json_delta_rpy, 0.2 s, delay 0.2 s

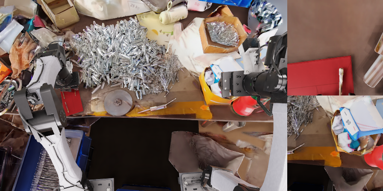R 278 -285 316, 47 -2 -88, -2 -100 2, 92. L 439 313 14, -1 0 -100, 14 -99 0, 29. Camera 34 10 841, 39 -2 -92, -7 -100 0

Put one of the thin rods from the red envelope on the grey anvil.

{"left": {"position": {"x": 0.1, "y": -0.6, "z": 0.4}, "rotation": {"roll": 0.1, "pitch": 0.1, "yaw": 0.0}, "grip": 0.00}}
